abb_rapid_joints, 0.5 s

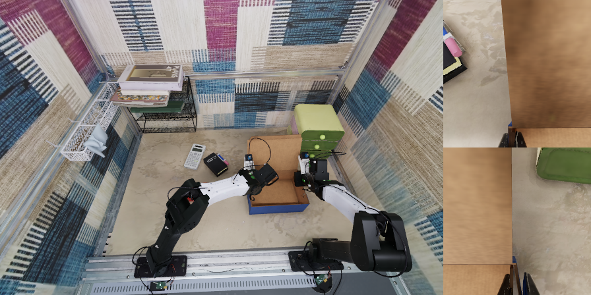R joints -3 75 36 -8 -2 -3, 344 -318 85, 66 0 -75, 2 -100 1, 13. L joints -59 123 96 -37 -37 -51, 344 -68 90, 68 2 -74, 2 -100 -1, 5. Camera -109 46 883, 63 0 -78, -3 -100 -3
T_ROB_R: MoveAbsJ [-2.7,75.3,36.2,-8.4,-2.0,-3.4], vmax, fine, tool0;
T_ROB_R: g_MoveTo 12.9;
T_ROB_L: MoveAbsJ [-58.8,123.1,95.7,-37.1,-37.0,-51.0], vmax, fine, tool0;
T_ROB_L: g_MoveTo 4.9;

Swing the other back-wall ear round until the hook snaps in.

T_ROB_R: MoveAbsJ [-2.7,74.3,36.2,-8.9,-3.1,-3.1], vmax, fine, tool0;
T_ROB_R: g_MoveTo 0.0;
T_ROB_L: MoveAbsJ [-58.7,123.1,95.7,-37.1,-37.0,-51.1], vmax, fine, tool0;
T_ROB_L: g_MoveTo 0.0;
